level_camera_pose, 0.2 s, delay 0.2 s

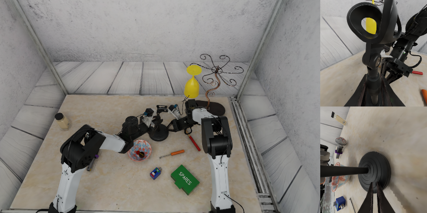R 37 862 589, -79 61 5, 52 63 57, 9. L -11 774 591, 76 13 64, 64 0 -76, 25. Camera 895, 0 75 66, 100 1 0
R509715397421561505552563557009 L497694398576513564564500424025

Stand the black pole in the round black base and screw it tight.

R510723395424565501556564553009 L499694397591512541541500409010
